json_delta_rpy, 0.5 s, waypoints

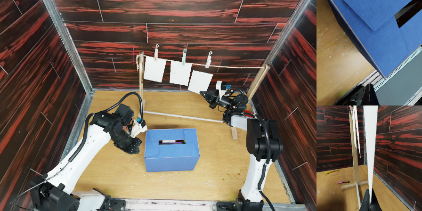R 502 -159 257, 38 91 15, 92 -38 -2, 2. L 191 153 211, -4 -40 -92, -49 -79 36, 0. Camera -101 53 893, 63 2 -78, 3 -100 0

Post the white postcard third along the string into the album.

{"right": {"position": {"x": -3.9, "y": 1.4, "z": -8.2}, "rotation": {"roll": -0.5, "pitch": 2.0, "yaw": 1.1}, "grip": 0.00}, "left": {"position": {"x": 0.1, "y": 0.2, "z": -0.2}, "rotation": {"roll": 0.1, "pitch": -0.2, "yaw": -0.1}}}
